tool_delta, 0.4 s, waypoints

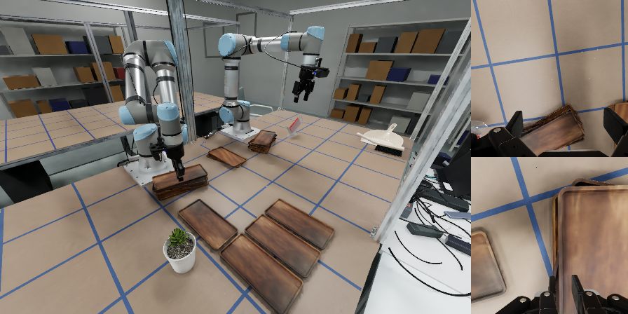R -254 502 692, 0 100 0, -50 0 87, 22. L 343 238 1003, -7 100 1, -77 -5 -63, 87. Camera 592, 0 50 87, 100 0 0

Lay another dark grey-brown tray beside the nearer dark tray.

R500500515500500501501 L500500500500500500501
